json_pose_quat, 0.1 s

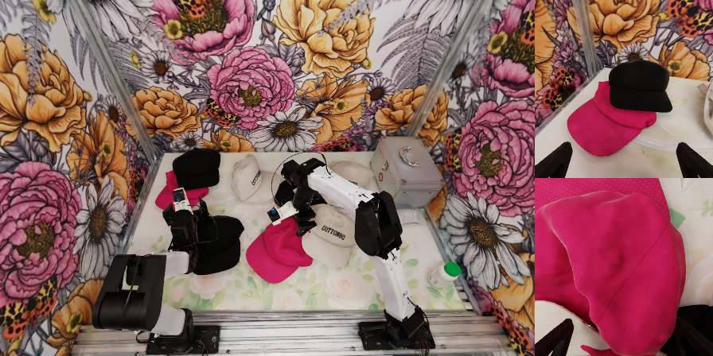R 335 -37 71, -17 17 -97, 91 40 -9, 93. L 387 340 134, 94 27 -21, 27 -96 -2, 93. Camera -133 58 866, 65 0 -76, -2 -100 -1
{"right": {"position": [0.335, -0.037, 0.071], "rotation": [0.119, -0.548, -0.828, -0.022], "gripper": 0.093}, "left": {"position": [0.387, 0.340, 0.134], "rotation": [0.092, -0.770, -0.101, -0.624], "gripper": 0.093}}

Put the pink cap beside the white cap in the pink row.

{"right": {"position": [0.340, -0.024, 0.075], "rotation": [0.113, -0.550, -0.825, -0.065]}}
